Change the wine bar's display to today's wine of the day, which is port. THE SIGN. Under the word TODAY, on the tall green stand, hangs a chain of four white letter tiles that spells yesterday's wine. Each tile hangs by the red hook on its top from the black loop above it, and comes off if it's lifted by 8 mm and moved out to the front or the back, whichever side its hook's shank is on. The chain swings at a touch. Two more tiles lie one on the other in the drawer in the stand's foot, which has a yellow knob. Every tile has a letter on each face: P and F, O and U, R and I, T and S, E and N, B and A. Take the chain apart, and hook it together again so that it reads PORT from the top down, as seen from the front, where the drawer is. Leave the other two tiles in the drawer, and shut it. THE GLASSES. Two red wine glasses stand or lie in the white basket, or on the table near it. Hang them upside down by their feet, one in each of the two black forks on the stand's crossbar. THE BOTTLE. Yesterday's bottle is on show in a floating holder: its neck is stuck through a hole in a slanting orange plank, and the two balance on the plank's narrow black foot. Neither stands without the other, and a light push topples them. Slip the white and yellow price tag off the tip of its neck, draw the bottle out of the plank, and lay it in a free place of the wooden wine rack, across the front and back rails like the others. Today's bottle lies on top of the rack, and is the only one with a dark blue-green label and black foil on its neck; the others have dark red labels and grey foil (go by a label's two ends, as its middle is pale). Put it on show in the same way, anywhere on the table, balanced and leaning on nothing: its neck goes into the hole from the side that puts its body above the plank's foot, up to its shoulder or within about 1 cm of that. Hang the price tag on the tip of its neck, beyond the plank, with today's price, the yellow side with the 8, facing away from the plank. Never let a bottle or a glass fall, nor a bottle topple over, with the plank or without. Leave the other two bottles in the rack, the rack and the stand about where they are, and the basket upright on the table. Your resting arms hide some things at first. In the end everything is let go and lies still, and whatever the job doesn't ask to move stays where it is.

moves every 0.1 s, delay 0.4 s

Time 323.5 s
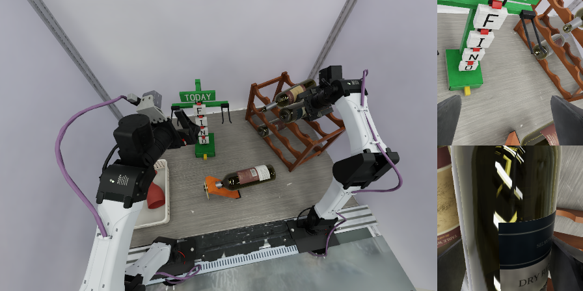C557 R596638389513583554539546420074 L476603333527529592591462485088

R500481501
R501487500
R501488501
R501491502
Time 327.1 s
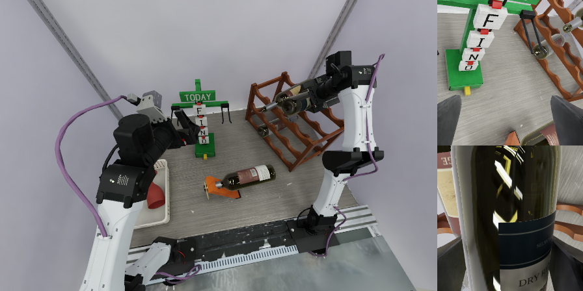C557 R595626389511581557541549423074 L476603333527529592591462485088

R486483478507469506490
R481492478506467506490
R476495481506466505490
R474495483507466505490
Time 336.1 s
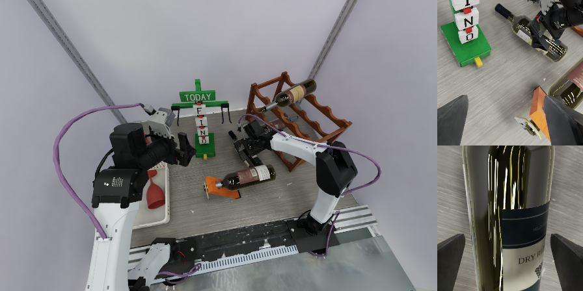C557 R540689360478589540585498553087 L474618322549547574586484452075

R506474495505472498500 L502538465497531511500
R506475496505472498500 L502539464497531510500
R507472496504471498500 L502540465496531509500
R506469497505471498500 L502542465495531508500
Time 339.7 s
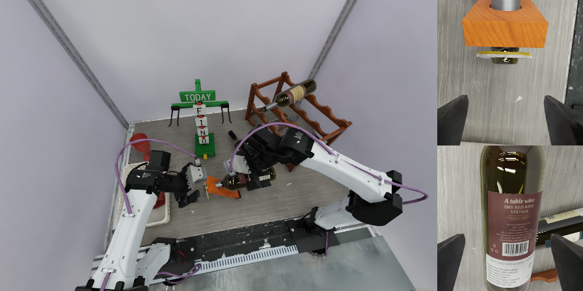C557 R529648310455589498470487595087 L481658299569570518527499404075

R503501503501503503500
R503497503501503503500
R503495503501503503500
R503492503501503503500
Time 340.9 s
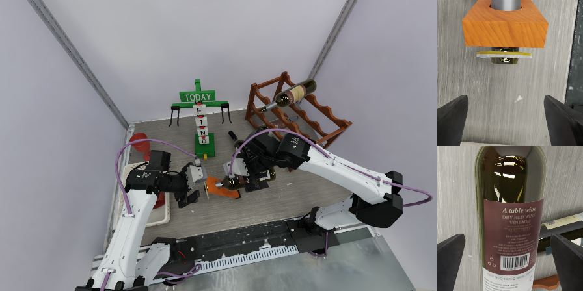C557 R529651311452587499471485595087 L481658299569570518527499404075

hold
hold
R500506500
R499511501
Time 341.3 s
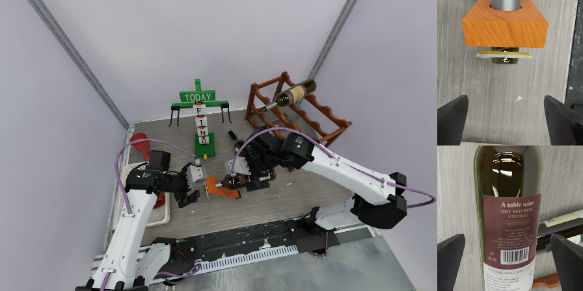C557 R529650311451587500473485595087 L481658299569570518527499404075

R499516502
R499518503
R498517503
R497516504
R496510503502499502500
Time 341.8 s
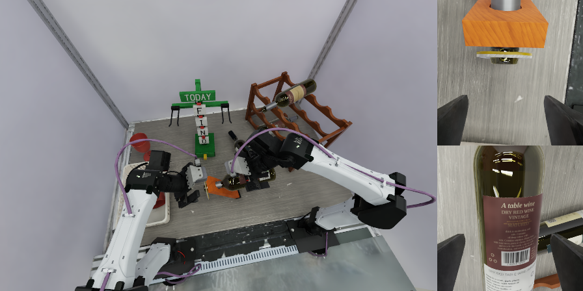C557 R530652311452588499473486595087 L481658299569570518527499404075

R496508503502499503500
R496505503502498503500
R497507502502498503500
R498504502502498502500
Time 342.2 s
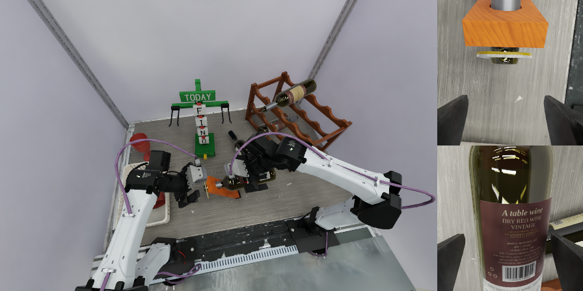C557 R530658311454589499474488596087 L481658299569570518527499404075

R498505501502498502500
R498504501502498502500
R499507501502498502500
R499504501502498502500
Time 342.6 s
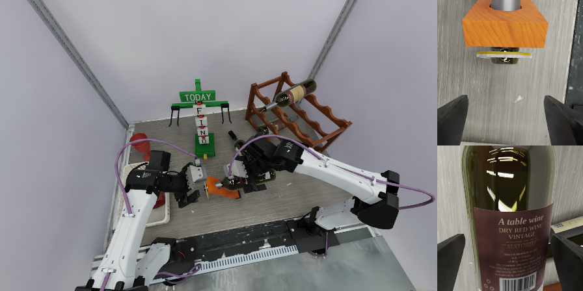C557 R530661312453588499474487596087 L481658299569570518527499404075

R499501501502498502500
R498498501502498503500
R499497501502498502500
R499497500502498502500
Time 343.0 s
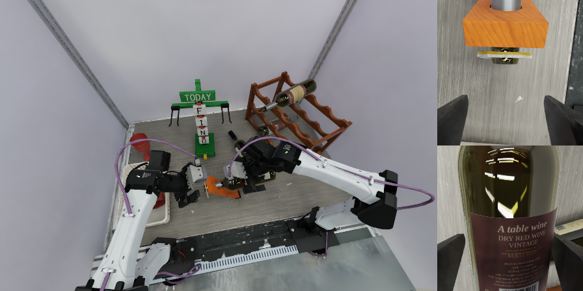C557 R530664312453589499474487596087 L481658299569570518527499404075

R500498500501498502500
R500498500
hold
hold
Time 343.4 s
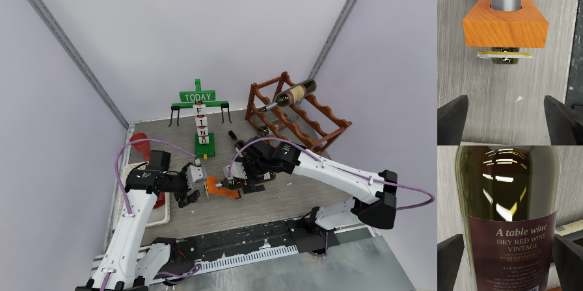C557 R529663312453588500475487596087 L481658299569570518527499404075

hold
hold
R499501499500500500470
R500501499500500500470
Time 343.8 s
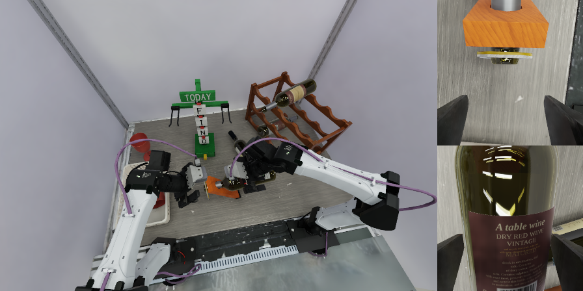C557 R529663313451587500474485595087 L481658299569570518527499404075

R500501499500500500478
R500500500500500500485
R500500500500500500485
R500500500500500500485
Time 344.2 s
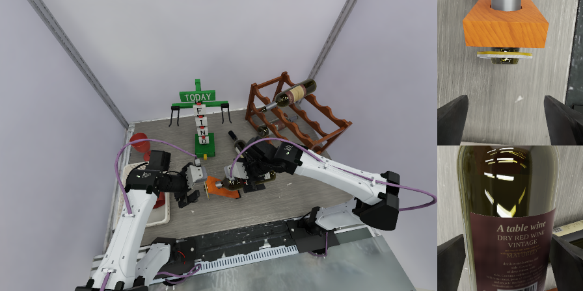C557 R529663313451587500473485595074 L481658299569570518527499404075

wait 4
L504505501
L509509503
L513514504501500499500
L514518504
L509515504
L508511505
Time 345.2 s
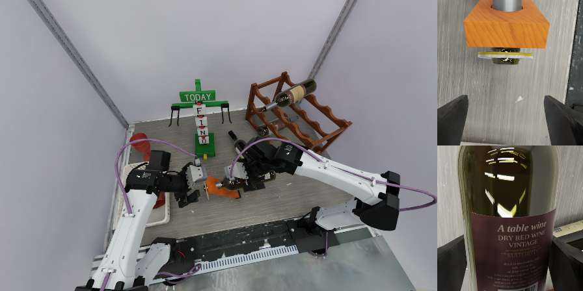C557 R529663313451587500473485595074 L482658300569570519526500404075

L507509505
L506511504
L505510503
L504509503502499500500
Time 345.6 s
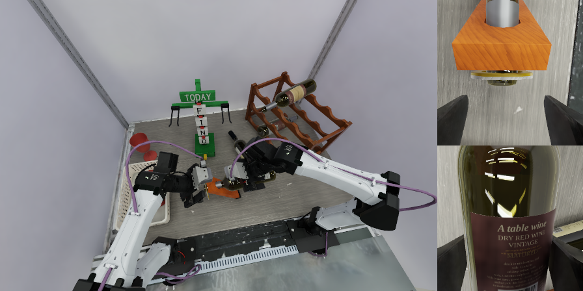C557 R529663313451587500473485595074 L487662301570569517525499403075

L505510503
L505511502
L504509502
L502506502
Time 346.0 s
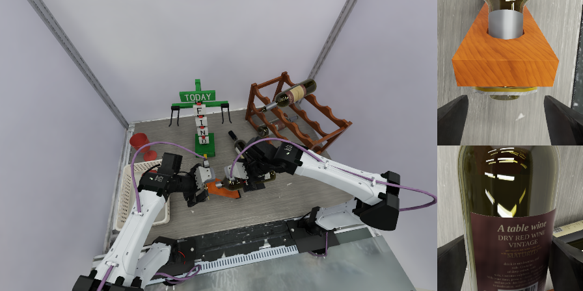C557 R529663313451587500473485595074 L489664302570569518526499403075

L500504502
L499504500
L499505499
L498505499
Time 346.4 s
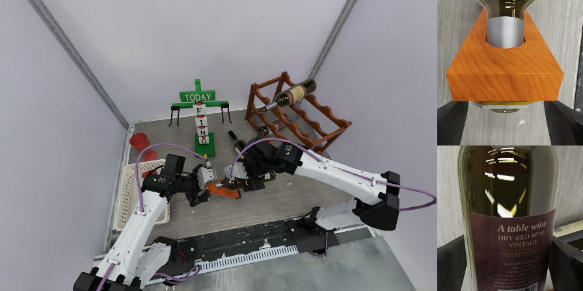C557 R529663313451587500473485595074 L491666302571568519526500403075

L499504499
L499502500
hold
hold
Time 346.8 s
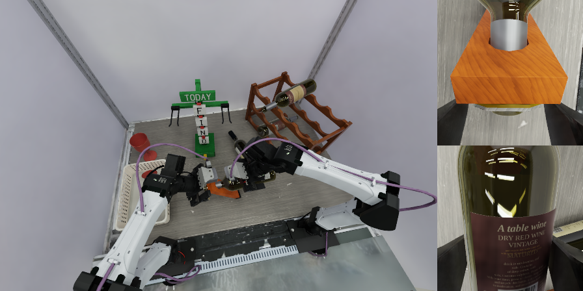C557 R529663313451587500473485595074 L491666302570568519526500403075

L500499499500500500473
L500500499500500500473
L500500499499500500480
hold
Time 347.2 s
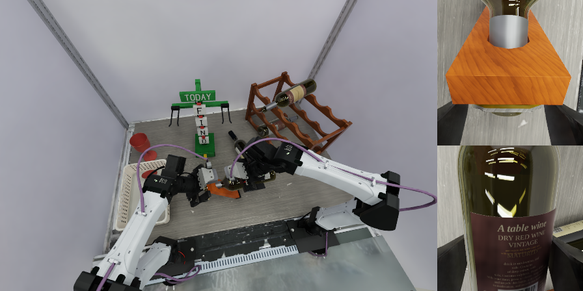C557 R529663313451587500473485595074 L490667302570569519526501404075

hold
hold
L500500500499500500506
hold
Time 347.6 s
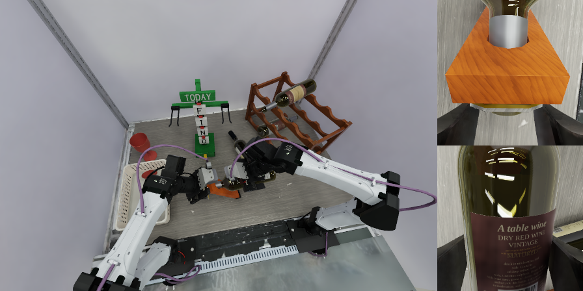C557 R529663313451587500473485595074 L490667302570569519526501404052

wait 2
L496499499
L492498498
L489498497
L487497495
L481497494
L477496493
L476495495503503499500
L478493496503505497500
L487494510504509493500
